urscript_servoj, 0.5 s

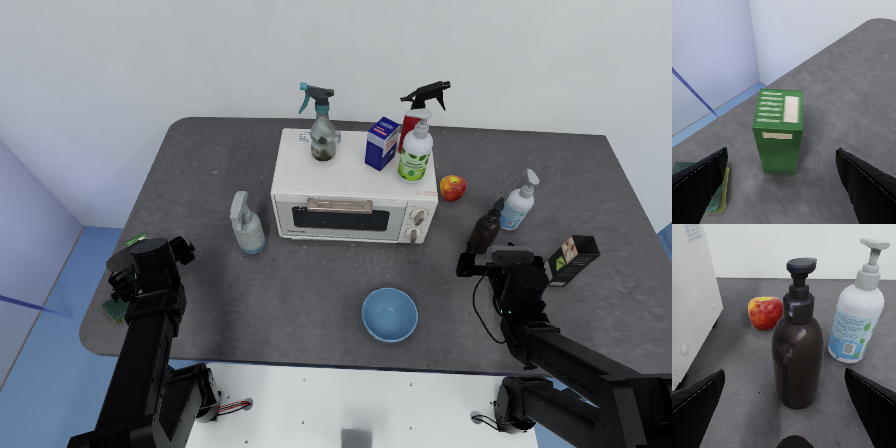R joints 5 63 9 38 5 1, 327 -295 108, 95 -2 -30, -2 -100 0, 89. L joints 17 51 25 -7 -21 -14, 260 447 124, 63 58 -53, 68 -73 0, 79. Camera -125 41 845, 56 1 -83, 3 -100 1
servoj([0.0817, 1.1047, 0.1627, 0.6630, 0.0913, 0.0161]) # right
rq_move(7) # right
servoj([0.3025, 0.8882, 0.4276, -0.1183, -0.3720, -0.2439]) # left
rq_move(35) # left

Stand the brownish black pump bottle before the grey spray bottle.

servoj([0.0200, 1.1502, 0.1281, 0.7581, 0.0239, -0.0069]) # right
rq_move(6) # right
rq_move(33) # left
